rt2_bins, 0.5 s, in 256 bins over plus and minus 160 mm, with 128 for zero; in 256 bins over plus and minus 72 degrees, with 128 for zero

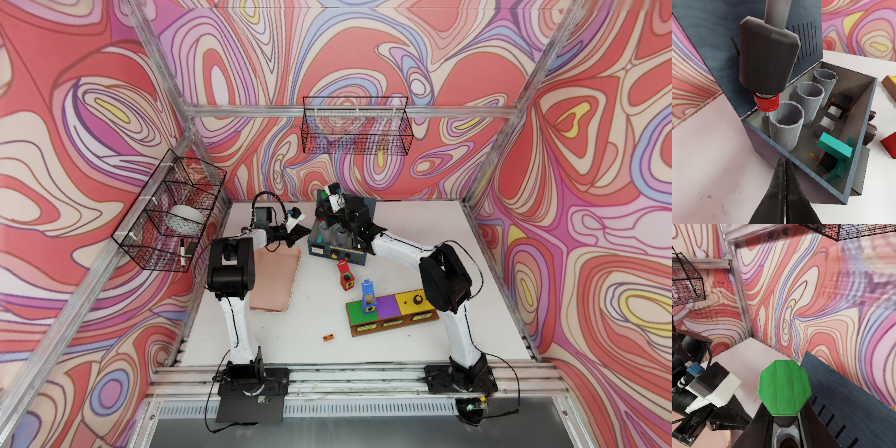R 514 102 237, 77 63 -13, 63 -78 -2, 20. L 492 170 96, 36 -85 -38, -91 -40 5, 0. Camera -121 64 886, 64 -1 -77, -1 -100 0

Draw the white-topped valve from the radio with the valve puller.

0 126 128 117 127 129 128 246 128 128 128 128 128 128 255
